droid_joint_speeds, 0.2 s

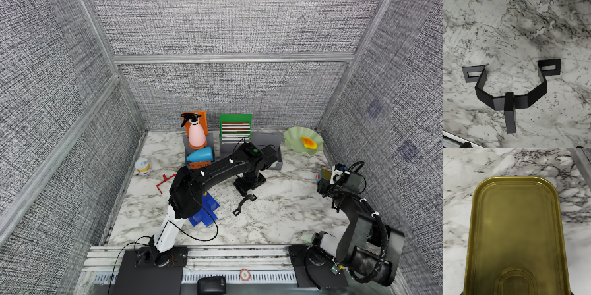R joints -31 66 26 -8 -14 -4, 278 -423 79, 68 -13 -72, -31 -94 -12, 53. L joints -57 122 116 -81 2 -91, 226 -53 143, 0 -6 -100, 56 -83 5, 69. Camera -156 56 856, 66 1 -75, -1 -100 -2

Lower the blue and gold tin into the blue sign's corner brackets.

[0.38, -0.39, -0.05, -0.27, -0.05, 0.47, 0.87, 0.07, -0.05, 0.03, 0.13, 0.08, 0.43, 0.25]
